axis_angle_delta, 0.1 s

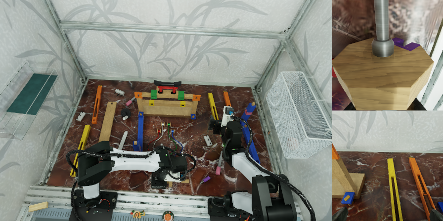R 380 -266 162, 95 5 -31, 4 -100 -3, 92. L 94 26 36, -1 10 -99, -100 -4 0, 57. Camera -155 -23 967, 57 3 -82, 6 -100 0

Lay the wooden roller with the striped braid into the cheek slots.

right position: -1.2 1.4 0.0; rotation: 0.68 0.60 0.41 10.9
left position: 0.7 -0.2 3.8; rotation: -0.48 -0.87 -0.04 2.4; gripper: 1.5
